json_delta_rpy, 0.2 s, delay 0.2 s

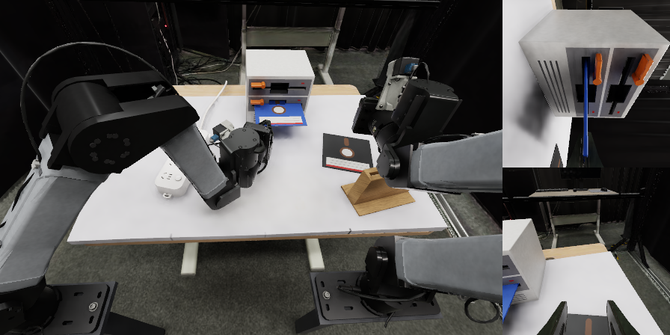R 354 -349 159, 96 -19 -22, -19 -98 0, 39. L 389 -120 74, 93 -38 -1, 2 1 100, 3. Camera -70 -50 465, 63 -5 -78, -5 -100 2

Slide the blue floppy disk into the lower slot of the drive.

{"right": {"grip": 0.44}, "left": {"position": {"x": 4.9, "y": 0.0, "z": -0.2}, "grip": 0.00}}
